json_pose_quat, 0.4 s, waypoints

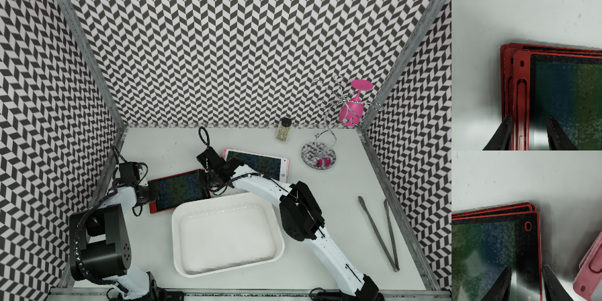R 417 163 33, 38 40 -83, 25 -91 -33, 33. L 357 354 36, 48 -9 -87, 29 -93 25, 34. Camera -120 75 882, 63 0 -77, 1 -100 0
{"right": {"position": [0.417, 0.163, 0.033], "rotation": [0.191, -0.954, -0.086, -0.216], "gripper": 0.033}, "left": {"position": [0.357, 0.354, 0.036], "rotation": [0.088, 0.952, 0.172, 0.237], "gripper": 0.034}}

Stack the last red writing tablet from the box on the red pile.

{"right": {"position": [0.404, 0.196, 0.027], "rotation": [0.231, -0.942, -0.107, -0.218]}, "left": {"position": [0.366, 0.341, 0.030], "rotation": [0.115, 0.949, 0.143, 0.255], "gripper": 0.033}}
